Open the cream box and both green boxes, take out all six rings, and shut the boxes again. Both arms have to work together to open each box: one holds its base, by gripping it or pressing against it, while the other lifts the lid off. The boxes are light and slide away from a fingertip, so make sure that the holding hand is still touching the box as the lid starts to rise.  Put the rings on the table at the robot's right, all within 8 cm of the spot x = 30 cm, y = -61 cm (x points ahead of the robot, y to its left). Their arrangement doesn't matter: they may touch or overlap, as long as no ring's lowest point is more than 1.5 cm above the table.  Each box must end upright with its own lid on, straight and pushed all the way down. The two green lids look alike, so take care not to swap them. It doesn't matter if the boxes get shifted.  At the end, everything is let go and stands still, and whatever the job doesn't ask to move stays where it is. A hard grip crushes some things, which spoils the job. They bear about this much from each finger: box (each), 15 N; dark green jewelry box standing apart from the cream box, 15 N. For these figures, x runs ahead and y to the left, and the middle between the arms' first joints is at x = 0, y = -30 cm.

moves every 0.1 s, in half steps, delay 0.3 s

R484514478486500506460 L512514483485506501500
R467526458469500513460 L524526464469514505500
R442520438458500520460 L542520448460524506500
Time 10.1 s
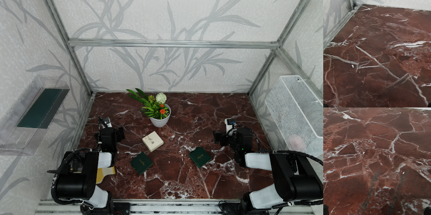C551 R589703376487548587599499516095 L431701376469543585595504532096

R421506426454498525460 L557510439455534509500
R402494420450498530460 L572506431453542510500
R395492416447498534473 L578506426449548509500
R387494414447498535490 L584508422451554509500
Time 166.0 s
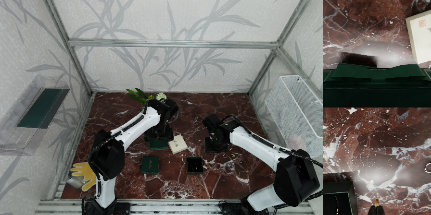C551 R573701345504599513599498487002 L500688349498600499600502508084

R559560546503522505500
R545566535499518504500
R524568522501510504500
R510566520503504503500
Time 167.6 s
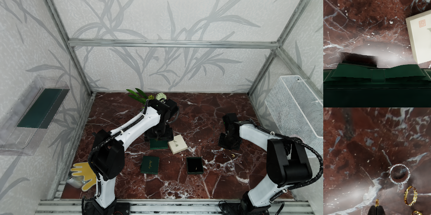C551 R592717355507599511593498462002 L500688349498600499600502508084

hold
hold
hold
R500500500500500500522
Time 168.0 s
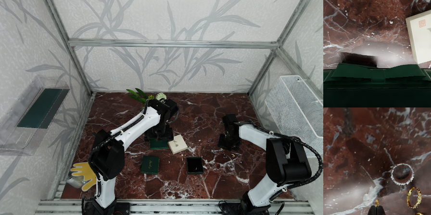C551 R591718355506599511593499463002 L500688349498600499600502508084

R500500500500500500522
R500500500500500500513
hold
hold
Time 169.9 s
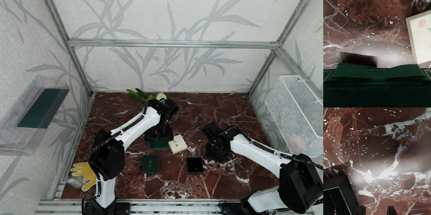C551 R563706332502599511598500478024 L500688349498600499600502508084

R453500456505498497500
R466502468503496497500
R484502484504498495500
R492498498505500497500
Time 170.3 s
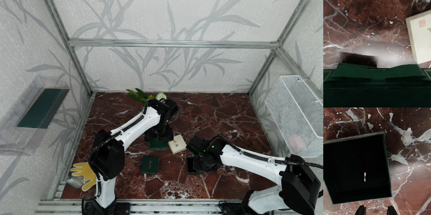C551 R550707320501599511599501486024 L500688349498600499600502508084

R496494505507502498500
R498494506507502498500
R498494506505502497500
R498494506
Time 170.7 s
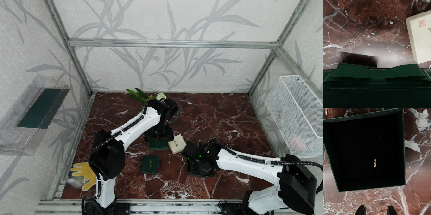C551 R548708318502599511599500488024 L500688349498600499600502508084

R498494506
R497494503
R497494503
R497496501
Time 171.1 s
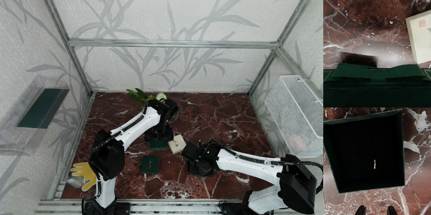C551 R548708318503599512599499487024 L500688349498600499600502508084

hold
hold
hold
hold
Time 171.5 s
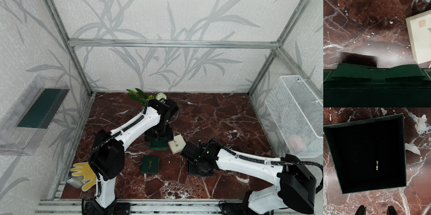C551 R548707319503599513599499487024 L500688349498600499600502508084

hold
hold
R500506521501500503500
R497512541503498503500
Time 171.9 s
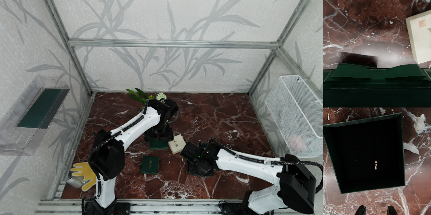C551 R548707319503599513599498487024 L500688349498600499600502508084

R498518554503500505500
R496522558505502506500
R492526544505502506500
R491530529505500506500
R490530518505500506500
R496532511503500505500
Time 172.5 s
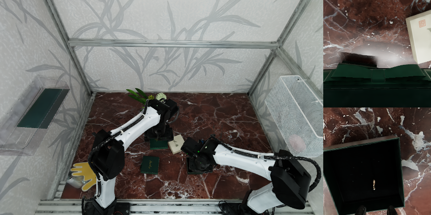C551 R549711325504599513599498484024 L500688349498600499600502508084

R505534504
R513534498496500499500
R511526497
R509518499
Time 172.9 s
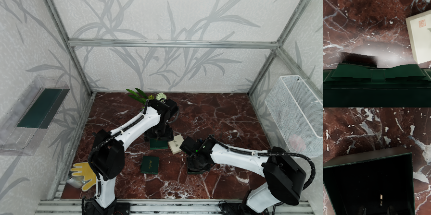C551 R548715327503599514599499484024 L500688349498600499600502508084

R507512498
R508512496
R508512496
R505508497
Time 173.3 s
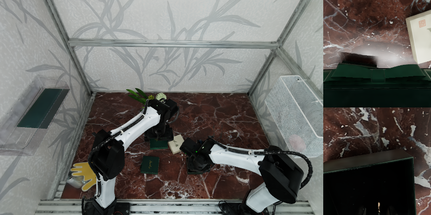C551 R548716327504599513599498484024 L500688349498600499600502508084

R501504498
R503504497
R503504497
R503502497
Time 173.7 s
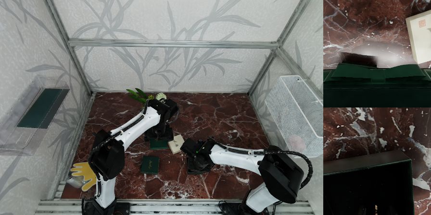C551 R549717327504599513599498484024 L500688349498600499600502508084

R503502497
R503502497
R501502496
R501502496
hold
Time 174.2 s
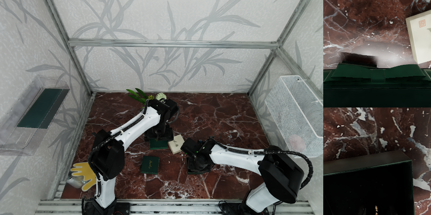C551 R549717327503599513599499484024 L500688349498600499600502508084

R503502497
R503502499501500498495
R503502497501500498495
R503502497499500497495
R503502497499500497495
R503502499499500497495
R501502498499500497495
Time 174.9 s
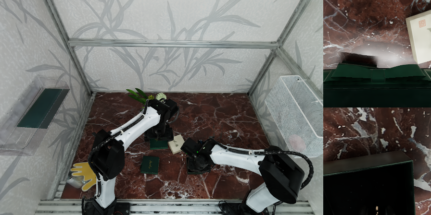C551 R549717327503599513599500484019 L500688349498600499600502508084

R503502499499500497495
R503502499499500497495
R503502499499500497495
R503502499499500497495
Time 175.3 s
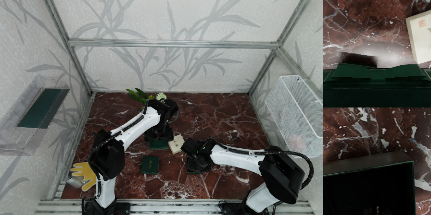C551 R548717327502599513599500484012 L500688349498600499600502508084

R503502499499500497495
R503502497
R503502497
R505502497
